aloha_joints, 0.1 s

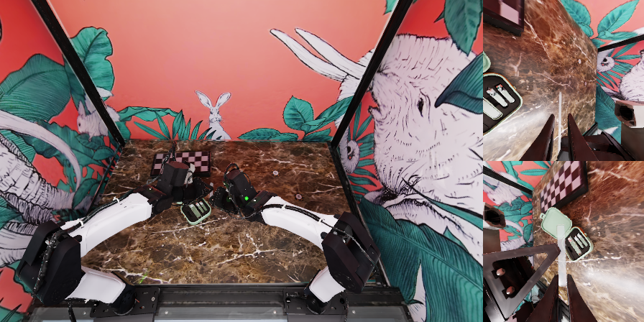R joints 47 90 60 -10 -9 59, 292 36 166, 40 65 -65, 0 -71 -70, 11. L joints -34 84 54 -11 14 -53, 334 55 167, 49 -59 -64, 7 -71 70, 18. Camera -105 -49 869, 64 -2 -77, -1 -100 2
[-0.601, 1.459, 0.948, -0.200, 0.246, -0.931, 0.20, 0.818, 1.577, 1.046, -0.182, -0.162, 1.027, 0.12]

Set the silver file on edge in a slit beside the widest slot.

[-0.601, 1.459, 0.948, -0.200, 0.246, -0.931, 0.07, 0.818, 1.577, 1.046, -0.186, -0.163, 1.025, 0.07]
